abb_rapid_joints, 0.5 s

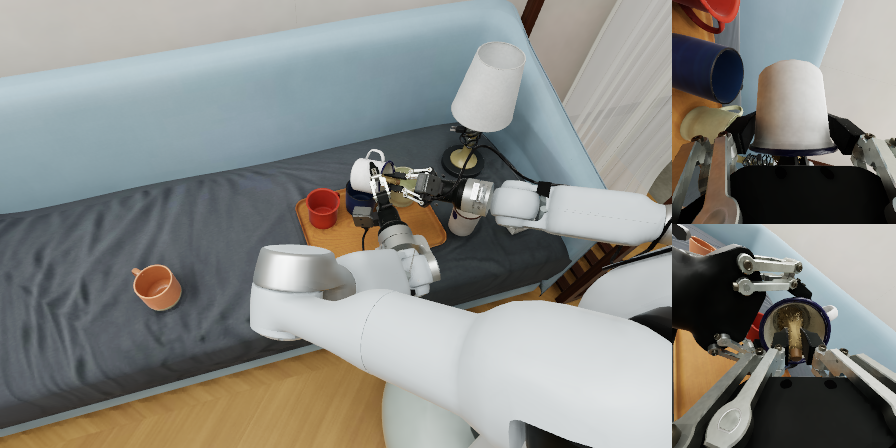R joints -33 65 -34 79 3 3 4, 574 100 210, 67 71 -23, 69 -47 55, 19. L joints 7 -57 85 -83 153 -30 63, 604 118 199, 99 -13 -11, 13 20 97, 83. Camera 12 406 974, 52 -17 -84, -31 -95 0
T_ROB_R: MoveAbsJ [-32.6,64.7,-34.4,78.8,3.4,3.0,3.7], vmax, fine, tool0;
T_ROB_R: g_MoveTo 19.4;
T_ROB_L: MoveAbsJ [6.8,-56.6,85.5,-83.2,152.5,-29.6,63.2], vmax, fine, tool0;
T_ROB_L: g_MoveTo 82.7;

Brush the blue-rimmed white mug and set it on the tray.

T_ROB_R: MoveAbsJ [-40.1,49.7,-32.8,95.1,4.6,2.8,6.1], vmax, fine, tool0;
T_ROB_R: g_MoveTo 0.0;
T_ROB_L: MoveAbsJ [3.6,-54.7,89.4,-85.3,148.9,-24.1,62.2], vmax, fine, tool0;
T_ROB_L: g_MoveTo 42.2;
